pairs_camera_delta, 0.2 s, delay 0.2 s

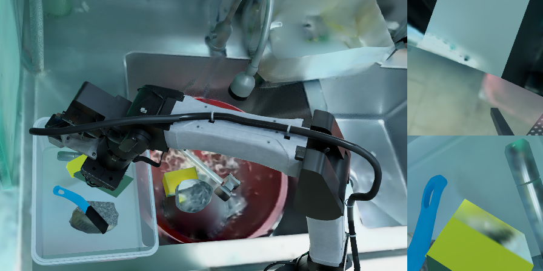R -192 69 809, -49 40 77, 31 -75 58, 33. L -491 168 395, -45 2 89, 84 -33 43, 92. Camera 1175, 29 -44 -85

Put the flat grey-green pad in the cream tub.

R: position x=+0 y=-18 z=-23 rotation rx=+1.9 ry=-2.8 rz=+2.2 grip=-3 | L: position x=+0 y=+0 z=+0 rotation rx=+0.0 ry=+0.0 rz=+0.1
